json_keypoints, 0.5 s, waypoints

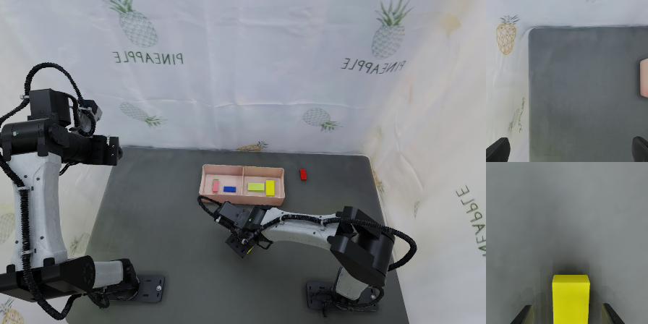R 145 -12 31, 11 16 -98, 79 -61 -1, 50. L 275 353 307, 46 -1 -89, -1 -100 1, 93. Camera -117 -14 926, 52 1 -85, 4 -100 2
{"right": {"points": [131.0, -31.8, 148.2, 116.7, 9.1, 30.9, 172.6, -33.9, 30.3]}, "left": {"points": [219.3, 355.1, 413.1, 274.2, 296.8, 307.3, 275.4, 410.0, 306.2]}}

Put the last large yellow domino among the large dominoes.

{"right": {"points": [129.2, -37.5, 134.4, 112.7, -0.5, 16.0, 169.0, -43.9, 15.9]}, "left": {"points": [219.1, 355.0, 413.2, 274.2, 296.3, 307.5, 275.6, 410.3, 306.3]}}
